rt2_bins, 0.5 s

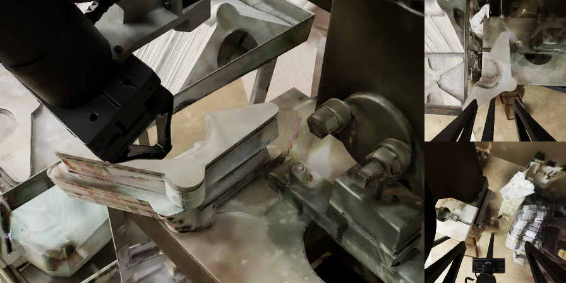R 279 -352 303, 47 1 -88, 1 -100 -1, 93. L 253 177 128, 45 -13 -88, -32 -95 -2, 57. Camera -26 -47 460, 62 34 -70, 49 -87 0

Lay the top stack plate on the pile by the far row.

0 128 128 128 128 128 128 0 129 119 120 129 128 120 98
